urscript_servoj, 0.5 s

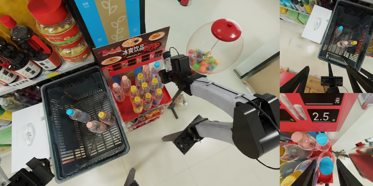R joints -19 78 34 -3 0 0, 332 -339 206, 66 -21 -72, -31 -95 -1, 50. L joints 13 78 97 -83 5 11, 276 280 424, 44 2 -90, 3 -100 0, 92. Camera 140 3 830, 28 -24 -93, -66 -75 0
servoj([-0.3229, 1.3559, 0.6003, -0.0572, -0.0046, 0.0024]) # right
rq_move(118) # right
servoj([0.2348, 1.3542, 1.6882, -1.4559, 0.0899, 0.1844]) # left
rq_move(0) # left

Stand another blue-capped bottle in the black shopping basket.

servoj([-0.3235, 1.3572, 0.5966, -0.0572, -0.0059, -0.0003]) # right
rq_move(127) # right
